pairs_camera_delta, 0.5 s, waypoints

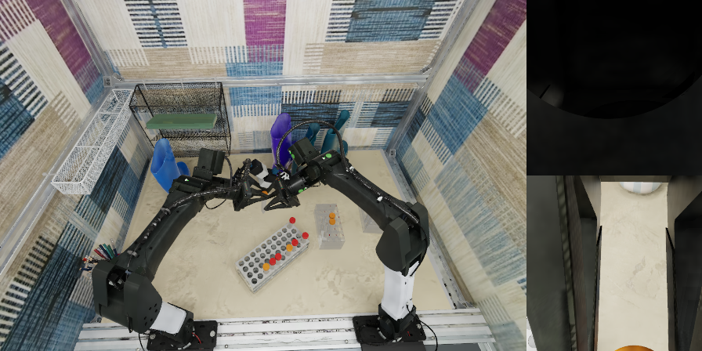R 10 82 764, -80 52 28, -26 -73 63, 35. L 1 52 733, 87 14 47, 22 74 -63, 20. Camera 887, -1 -63 -78

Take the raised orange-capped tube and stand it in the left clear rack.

R: position x=+1 y=-4 z=+6 rotation rx=+1.2 ry=+2.1 rz=+0.8 grip=-7 | L: position x=+0 y=+0 z=+0 grip=-4
